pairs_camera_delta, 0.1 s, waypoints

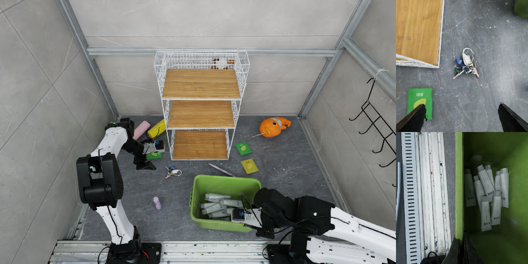R 167 316 679, -50 47 73, 9 -81 58, 3. L -199 125 895, 53 50 69, 5 79 -61, 87. Camera 883, 0 -65 -76

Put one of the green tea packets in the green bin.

R: position x=+0 y=+0 z=+0 rotation rx=-0.2 ry=-0.3 rz=-0.1 grip=-3 | L: position x=-29 y=-18 z=+42 rotation rx=+0.4 ry=+1.6 rz=+3.0 grip=+1
